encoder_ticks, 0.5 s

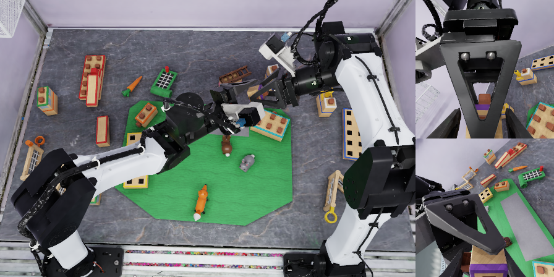R joints 5 113 106 -82 -63 -49, 363 -117 235, -7 89 -45, 78 -23 -57, 42. L joints -46 107 64 41 11 45, 367 -115 232, 55 -84 -4, -62 -37 -69, 52. Camera -1 -28 863, 38 3 -93, 3 -100 -2
2107,3336,3258,1112,1334,1488,42,1528,3263,2771,2511,2177,2564,52

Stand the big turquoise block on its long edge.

2108,3334,3257,1114,1335,1492,0,1530,3266,2770,2519,2184,2560,10
